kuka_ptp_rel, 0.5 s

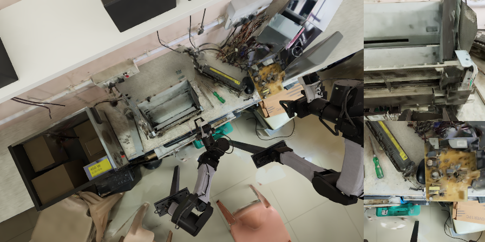R joints -13 76 100 -83 -5 -12, 276 -358 326, 51 -3 -86, -2 -100 2, 92. L joints -59 111 56 27 -54 -24, 354 -9 118, 96 -2 -28, -3 -100 -2, 31. Camera 355 87 959, 4 -2 -100, -44 -90 0

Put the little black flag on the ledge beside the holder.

L: PTP_REL {A1 1.44, A2 2.53, A3 1.83, A4 -0.11, A5 0.25, A6 0.11}
L: GRIP(28.9)
